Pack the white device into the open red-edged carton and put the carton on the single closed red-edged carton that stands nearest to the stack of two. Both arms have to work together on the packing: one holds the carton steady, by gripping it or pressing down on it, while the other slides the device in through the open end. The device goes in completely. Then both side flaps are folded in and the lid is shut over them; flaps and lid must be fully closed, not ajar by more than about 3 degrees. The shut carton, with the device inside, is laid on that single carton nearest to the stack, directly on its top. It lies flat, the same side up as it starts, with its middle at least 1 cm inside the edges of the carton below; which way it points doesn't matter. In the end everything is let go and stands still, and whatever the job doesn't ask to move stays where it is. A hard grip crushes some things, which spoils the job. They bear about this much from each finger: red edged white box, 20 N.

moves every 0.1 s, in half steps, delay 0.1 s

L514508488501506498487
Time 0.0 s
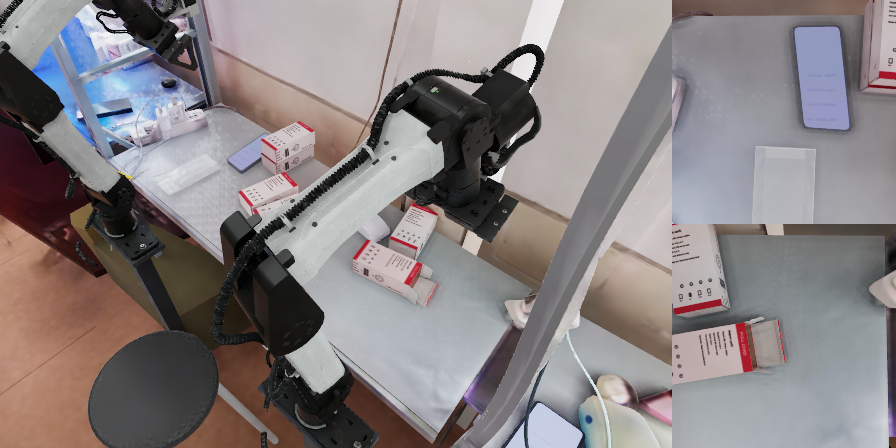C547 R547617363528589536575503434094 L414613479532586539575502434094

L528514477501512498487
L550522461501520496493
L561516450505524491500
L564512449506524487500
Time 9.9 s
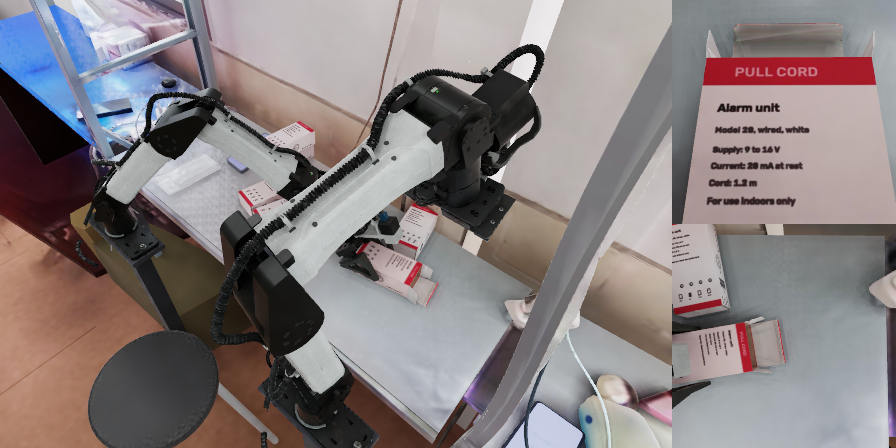C547 R547617363528589536575503434080 L527683389566563459448499415069

R499502502499506502500
R498506508500516506500 L498498501
R495510511499528510500 L498494501
R492514519499538516500 L496470501
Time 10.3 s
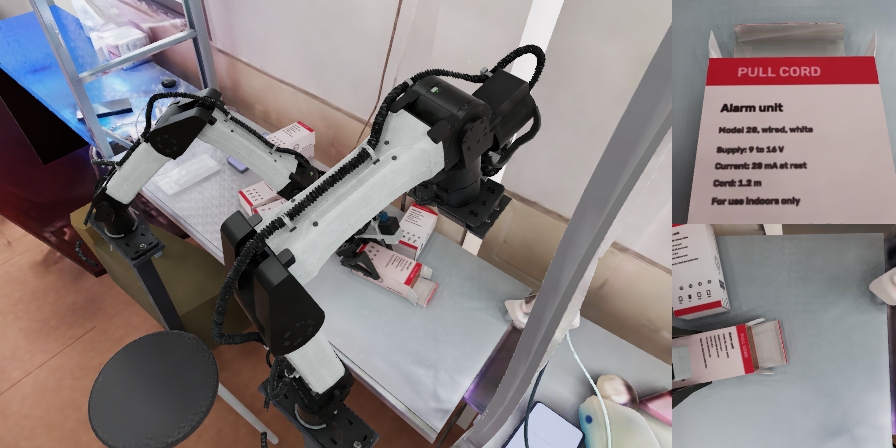C547 R547617363528589535573504432074 L527683389566563459448499415065

R492516520498548520500 L495444503
R492516519497554522500 L479420506501498498500
R490510514498556520500 L465396512501494496500
R490504505497546516500 L465394512500494492500
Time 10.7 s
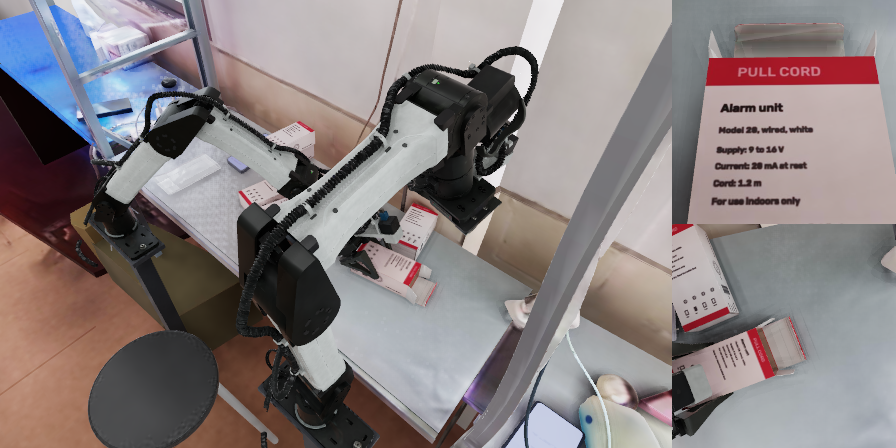C547 R546621368526592529558509419074 L526681389565564459448498414065

R487502500498542514500 L446406519501490490500
R487504500495542515500 L429432526502488488500
R486506504495540515500 L419454532503484490500
R486510506495540515500 L425448533503482484500
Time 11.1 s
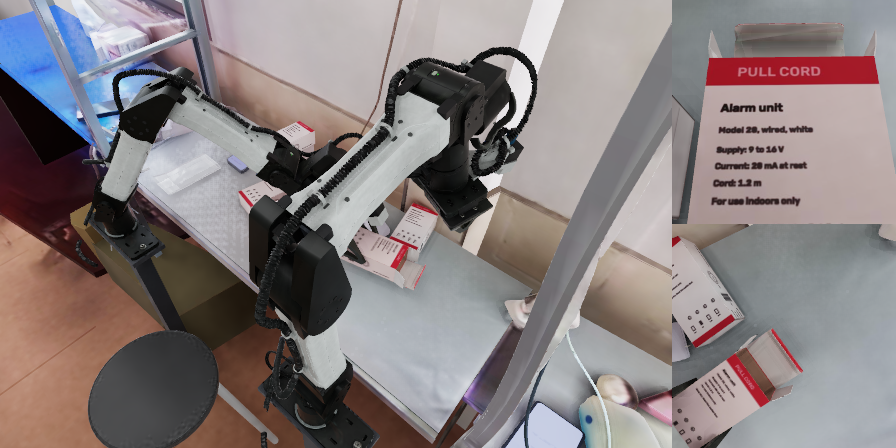C547 R545622370524594524541513410074 L516672392567564463452500412065

R483512507495540515500 L433432534503482476500
R483510509495540517500 L431428535502482471500
R486504504494530513500 L456432526502486473500
R482512511494532513500 L456436526501484475500
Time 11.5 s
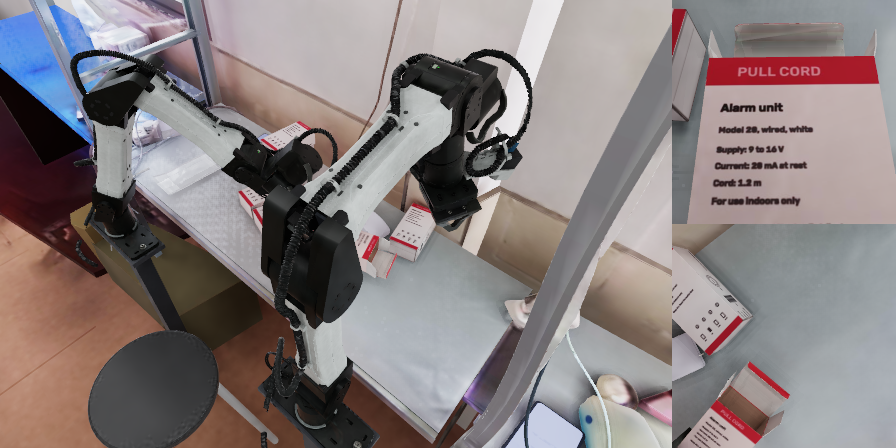C547 R544625374521596520524515404074 L503670396571563469458503409065

R478520518494534513500 L449440530501482475500
R472528529493536515500 L426446536503482478500
R480522519493530510500 L448446526503486478500
R480524525493532510500 L452444527501484475500
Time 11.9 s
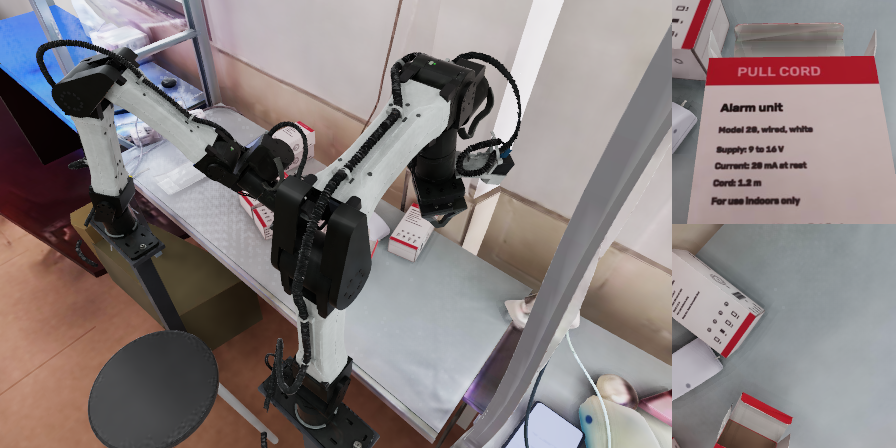C547 R541629379517597517510515402074 L492667400576560475464507407065

R479526533495534511500 L445448529501482475500
R473534546494536513500 L422454535503482478500
R481526534495530509500 L446452527502486480500
R480524538498532508500 L449450528503484478500
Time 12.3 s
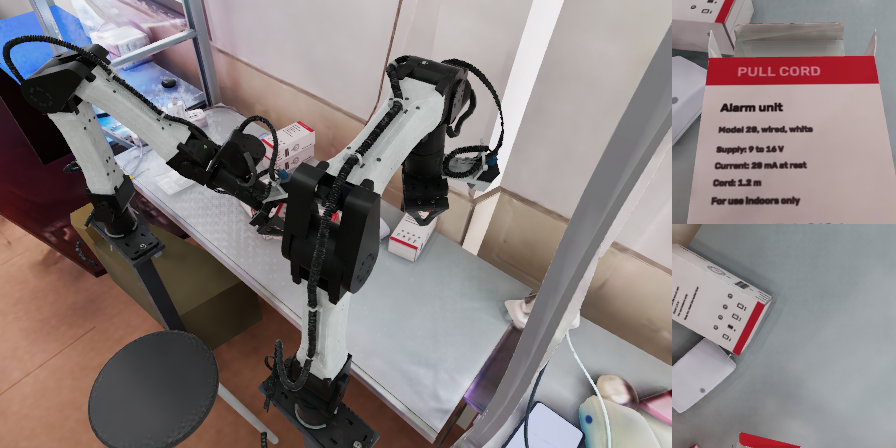C547 R538634385512599512496512401074 L482664404581556481471510405065

R480524544500534508500 L443458530503482478500
R475532559499538510500 L420464536502480480500
R483526547500530508500 L441464528501484482500
R481528549500532508500 L445462529502484480500
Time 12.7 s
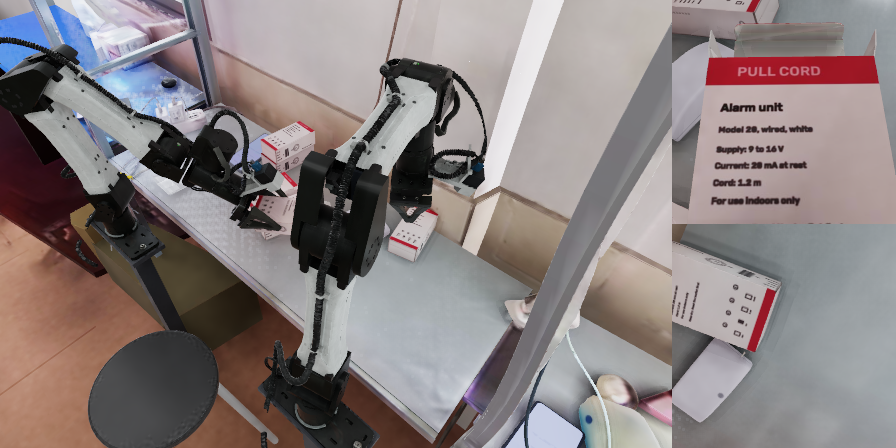C547 R534640392509599508481510402074 L472661407585551488478514403065

R477528554501534511500 L436472533503482484500
R470534564500536513500 L417478537503482484500
R464544570499538516500 L420476536503482484500
R462546570499542518500 L425486533504482489500
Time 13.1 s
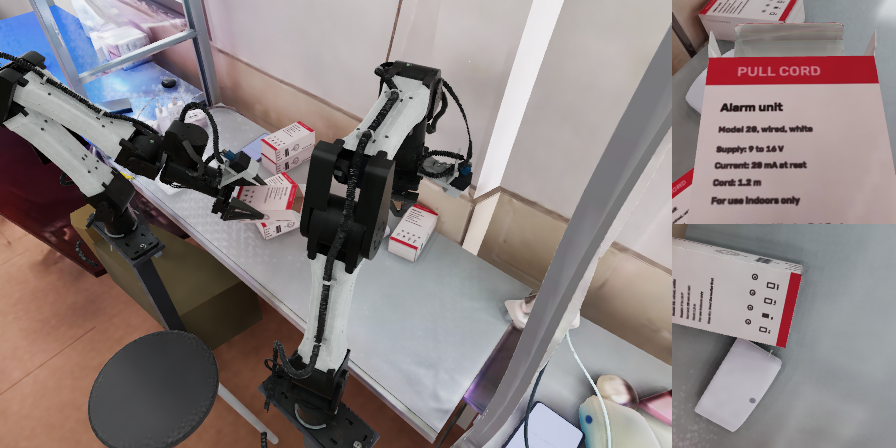C547 R532645401506600507467509406074 L463656411590543494486516402065

R463540566501542517500 L432500531504482495500
R465536560501538517500 L451510525502486501500
R468532551500534515500 L471516518501490502500
R471526546500530515500 L483520514501492504500
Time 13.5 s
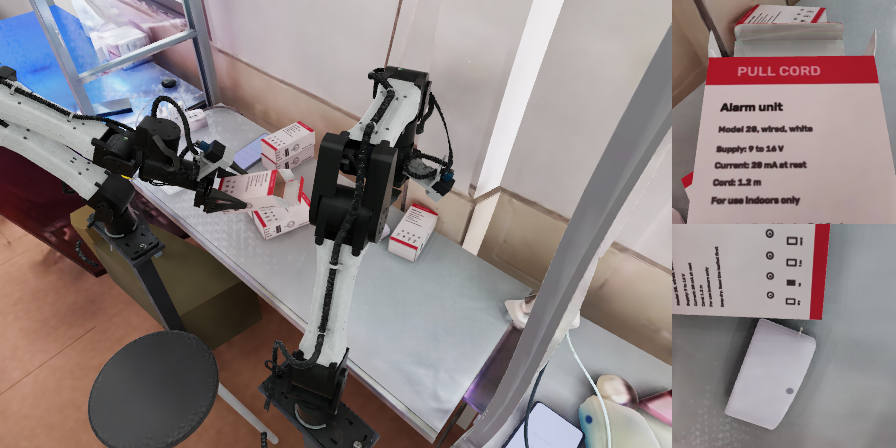C547 R528653411501600506450506414074 L455652414593537500493518402065

R474522536498526512500 L486520510501494504500
R475518528496522511500 L489516509
R476516522497518510500 L489512507
R478514518497514510500 L490508505
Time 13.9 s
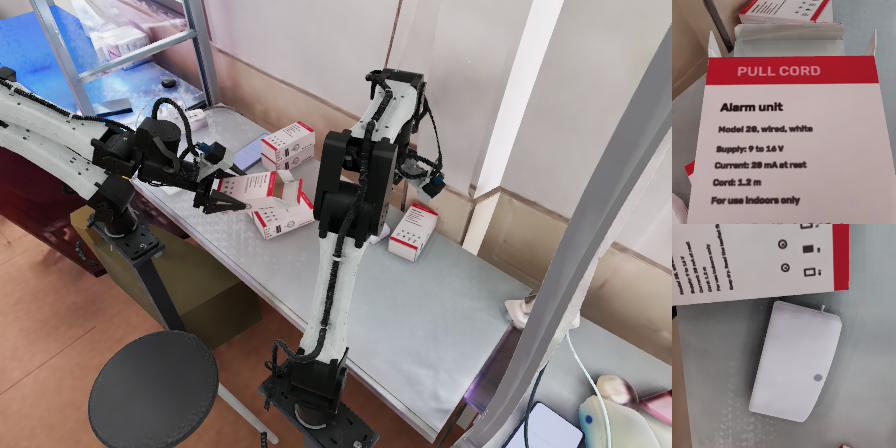C547 R526656417498600507440505420074 L454654415592539502494518402065

R479514514495512509500 L494500505
R481512515495510509500 L498496501
R479514514495510509500
R478514512495508509500
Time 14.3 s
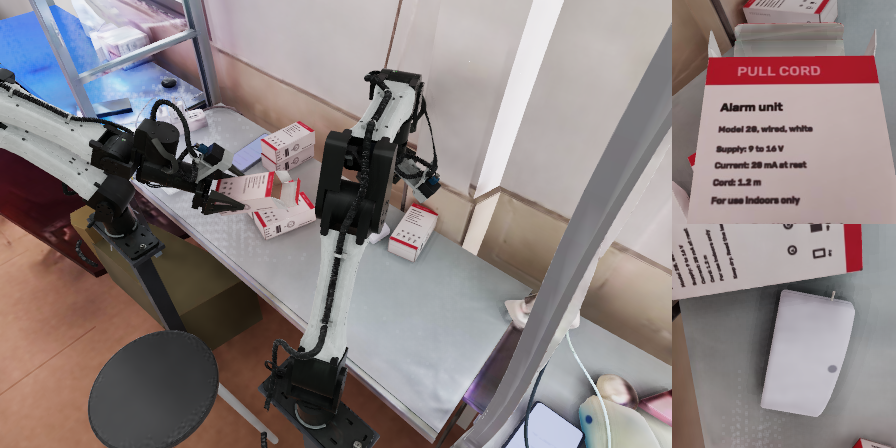C547 R526658420497600508436504424074 L453654415592539503495518402065

R479512506493506508500
R480508502494504506500
R484506499494502505500
R483504495494502505500
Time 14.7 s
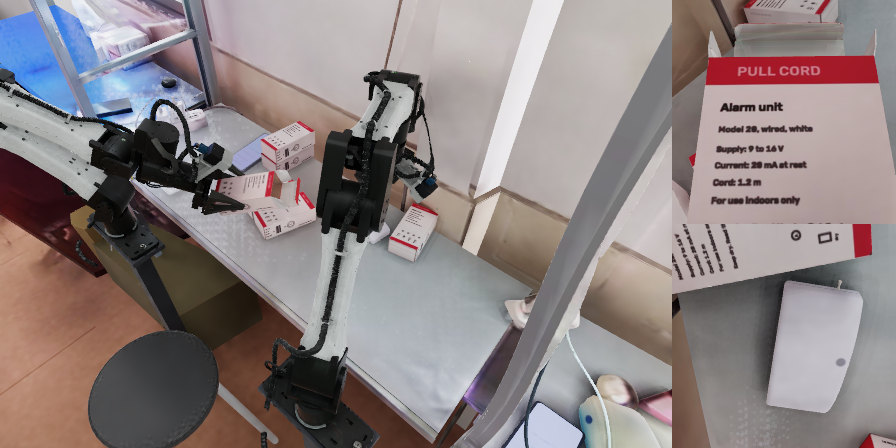C547 R525659422496600508434503425074 L453654415592539503495518402065

R483504495494502505500
R485504493494500505500
R487504494494500505500
R490504493494500505500
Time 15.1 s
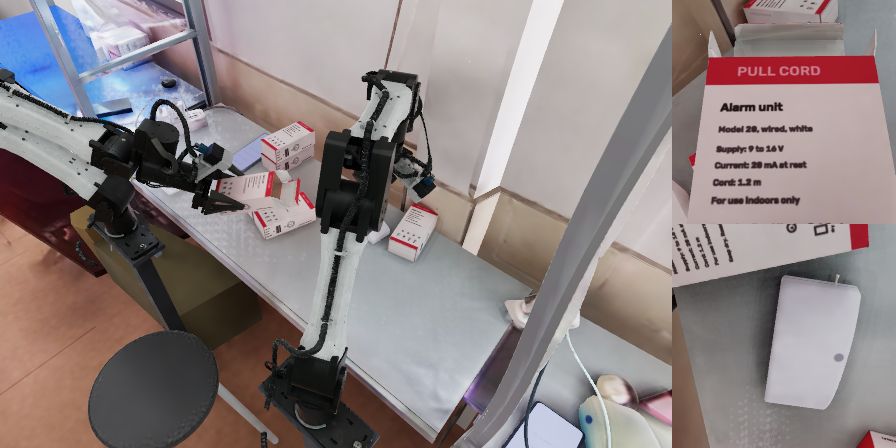C547 R524659422495600508433503426074 L453654415592539503495518402065

R494504492494500505500
R495502490495500503500
R497500491
R498498493
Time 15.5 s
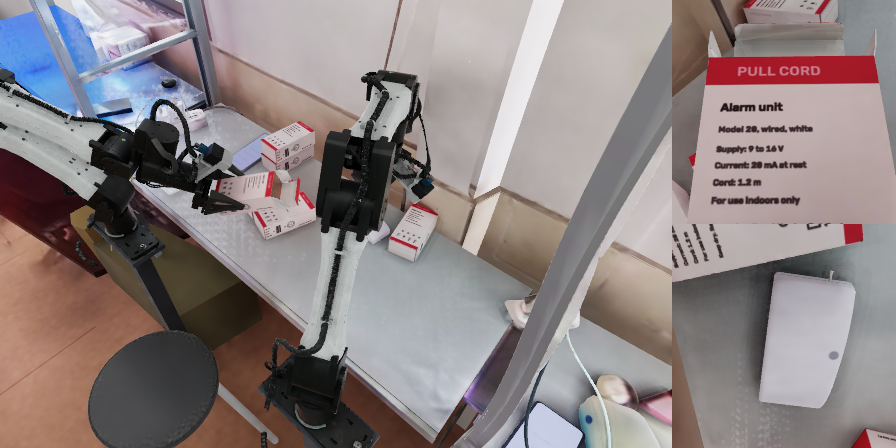C547 R523659422494600507433501426074 L453654415592539503495518402065

R499500496
hold
hold
hold
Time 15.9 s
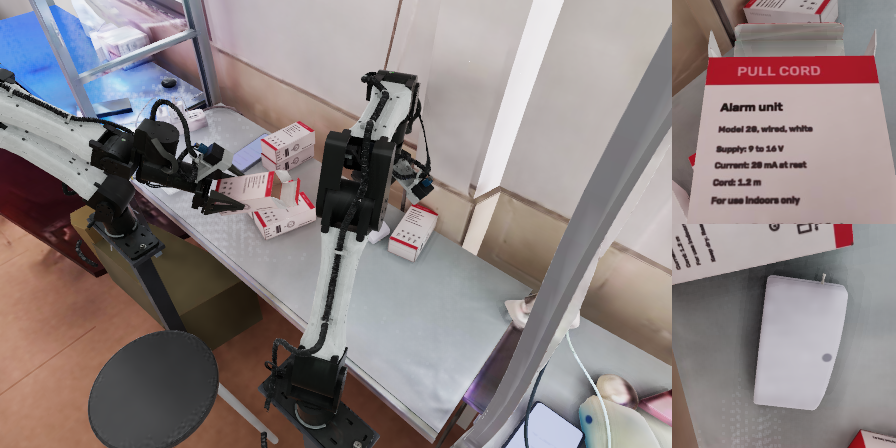C547 R523660421493600506433500426074 L453654415592539503495518402065

R506516500500502500500
R510534501500504500500
R512562493500508500500
R514582494502510499500
R516580496509510497500
R518560510517510493500
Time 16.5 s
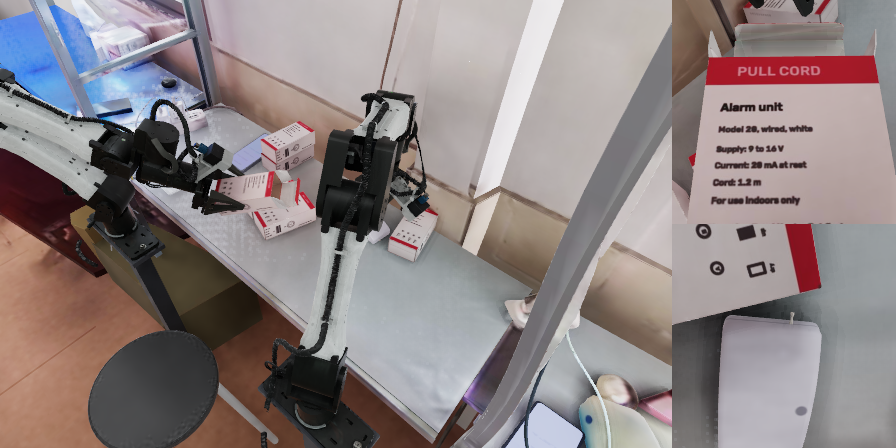C547 R521672416490599497432491427074 L453654415592539503495518402065

R521526521523508492500
R521508527526508491500
R521502525526506491500
R519504520521506492500
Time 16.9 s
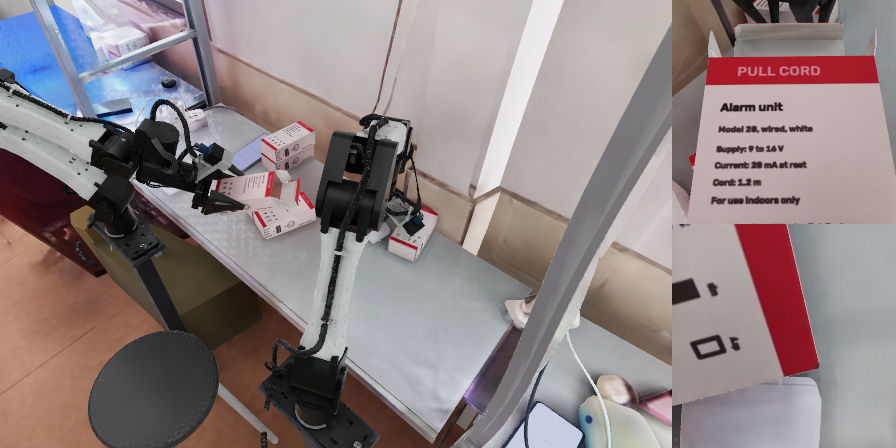C547 R521681415491600498430492429074 L453654415592539503495518402065

R519512519517504493500
R518518518514504494500
R516524515512504495500
R515528513509502497500
